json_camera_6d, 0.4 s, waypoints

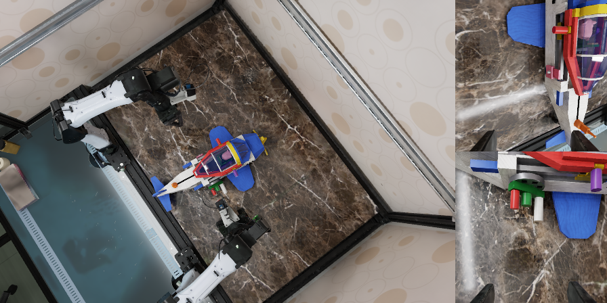R 11 224 1159, -19 -33 93, 87 -50 0, 59. L -179 -119 1137, 34 41 84, 40 75 -53, 60. Camera 1346, 0 -15 -99
{"right": {"position": [0.011, 0.224, 1.159], "rotation": [-0.462, -0.802, -0.379, 0.868, -0.497, -0.004], "gripper": 0.059}, "left": {"position": [-0.179, -0.119, 1.137], "rotation": [0.849, -0.521, -0.091, 0.402, 0.746, -0.531], "gripper": 0.060}}

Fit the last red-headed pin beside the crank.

{"right": {"position": [0.011, 0.225, 1.160], "rotation": [-0.459, -0.806, -0.375, 0.870, -0.492, -0.007], "gripper": 0.060}, "left": {"position": [-0.181, -0.118, 1.136], "rotation": [0.854, -0.514, -0.084, 0.395, 0.744, -0.539], "gripper": 0.060}}
